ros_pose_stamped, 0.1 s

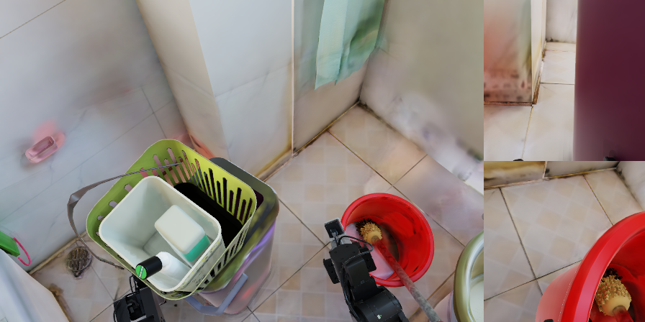R 258 -243 300, 75 -22 -62, -5 -96 28, 19. L 466 120 95, 33 -94 -2, -94 -33 9, 50. Camera -1 -17 1306, 49 -5 -87, -29 -95 -10
right_pose: {position: {x: 0.2580, y: -0.2428, z: 0.3000}, orientation: {x: 0.900, y: 0.037, z: 0.411, w: 0.137}}
right_gripper: {position: 0.0187}
left_pose: {position: {x: 0.4656, y: 0.1204, z: 0.0947}, orientation: {x: 0.602, y: -0.387, z: 0.551, w: 0.430}}
left_gripper: {position: 0.0503}

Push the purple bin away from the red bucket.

right_gripper: {position: 0.0000}
left_pose: {position: {x: 0.4712, y: 0.1825, z: 0.0965}, orientation: {x: 0.634, y: -0.353, z: 0.568, w: 0.388}}
left_gripper: {position: 0.0516}
